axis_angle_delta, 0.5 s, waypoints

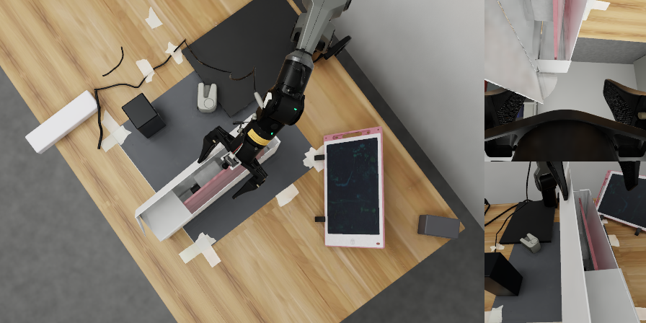R 386 160 278, 78 12 -62, -14 99 1, 98. Camera 413 272 1483, -7 -9 -99, -81 59 0

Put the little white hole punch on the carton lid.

position: 0.0 3.9 -7.2; rotation: -0.26 0.72 -0.64 2.1; gripper: 10.0
